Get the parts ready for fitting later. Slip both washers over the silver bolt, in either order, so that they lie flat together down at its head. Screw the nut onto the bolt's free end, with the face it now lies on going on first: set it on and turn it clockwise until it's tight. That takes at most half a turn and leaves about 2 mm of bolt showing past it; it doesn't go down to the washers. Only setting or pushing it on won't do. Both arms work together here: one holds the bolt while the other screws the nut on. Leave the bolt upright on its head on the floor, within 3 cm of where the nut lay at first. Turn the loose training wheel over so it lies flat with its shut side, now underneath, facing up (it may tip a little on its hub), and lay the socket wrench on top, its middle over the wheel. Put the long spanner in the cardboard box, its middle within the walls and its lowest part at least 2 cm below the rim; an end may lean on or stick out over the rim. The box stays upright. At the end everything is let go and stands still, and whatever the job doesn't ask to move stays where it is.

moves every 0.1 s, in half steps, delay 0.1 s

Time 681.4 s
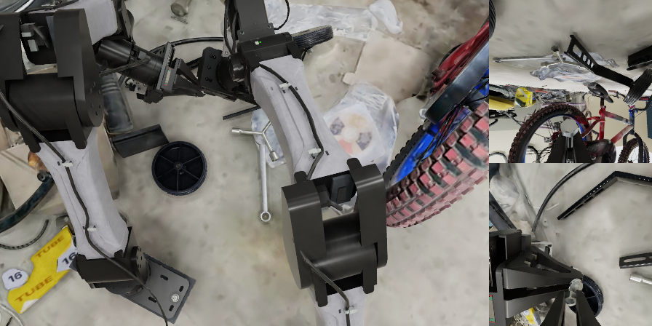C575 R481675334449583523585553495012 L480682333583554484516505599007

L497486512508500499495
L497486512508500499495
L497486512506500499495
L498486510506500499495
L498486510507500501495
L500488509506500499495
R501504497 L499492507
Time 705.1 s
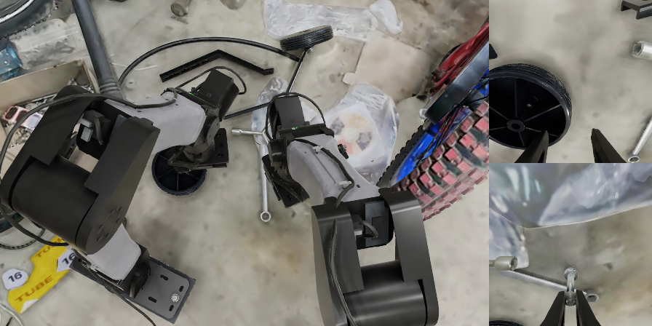C575 R519703291500600497543498410012 L479703303500600499599500512044

R498498505 L498502496
R497498503 L498502496
L498502496
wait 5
R498506501 L500514500497496499500
R498510501 L497526503497494499500
R498514501 L499536503497494499500
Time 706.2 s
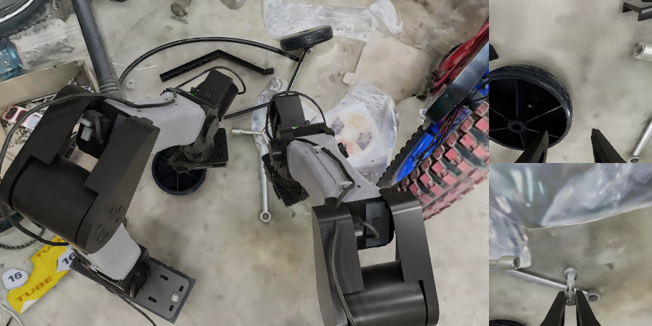C575 R519703292500600498543498410012 L478703304500600499599501513044

R498520501 L501538502
R498522501 L506530504
R498522501 L507524506
R498522501 L508514508503496497460
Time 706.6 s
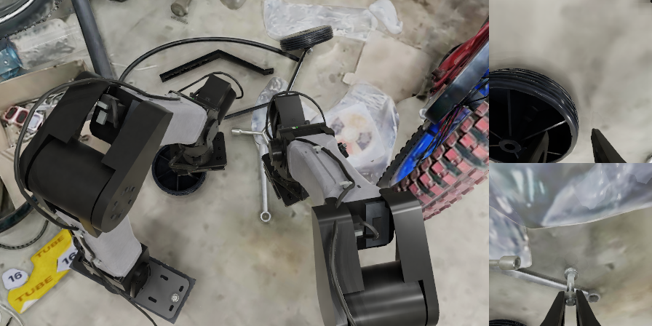C575 R519703292500600498543498410012 L477708303499600497599502513044

R499522498 L506508504503496497460
R499522498500500500523 L505504502501498497478
R500520496498500501523 L504504500500496500493
R500520491497500499518 L504504498500496500493
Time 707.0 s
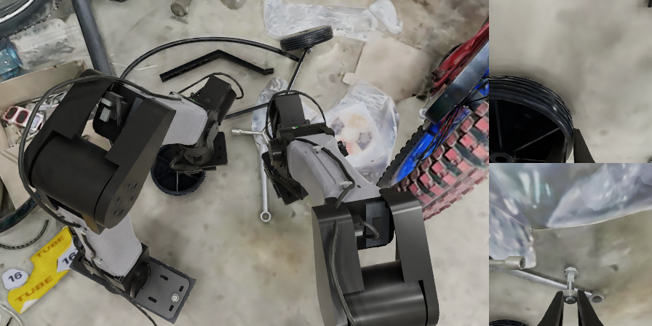C575 R519703294499600500543501410024 L478709304500600498599501513009

R501518487 L504504500500496500493
R501504487 L503504501
R500488489 L502504499
R499464494 L502480499
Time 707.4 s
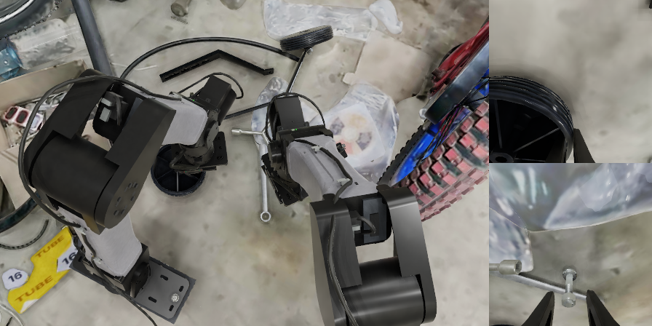C575 R519705293499600500543500410033 L478709304500600498599501515009

R499446494 L502456499
R481428491510498509516 L502440505489490496493
R459412496527496516516 L504426509481480491493
R441406495541496523509 L507430516475472487493
